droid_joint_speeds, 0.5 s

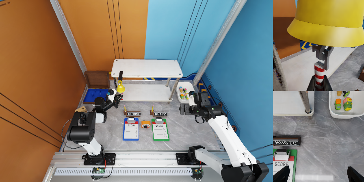R joints 7 58 60 -56 4 6, 264 -283 203, 57 -1 -82, 0 -100 1, 92. L joints 0 94 31 61 46 0, 394 181 181, 69 -72 -2, -72 -69 2, 13. Camera -143 75 863, 65 -1 -76, -1 -100 1

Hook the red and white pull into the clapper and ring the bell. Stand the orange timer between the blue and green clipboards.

[0.00, 0.00, 0.00, 0.00, 0.00, 0.00, 0.03, -0.01, 0.01, -0.01, 0.02, 0.00, 0.00, 1.00]
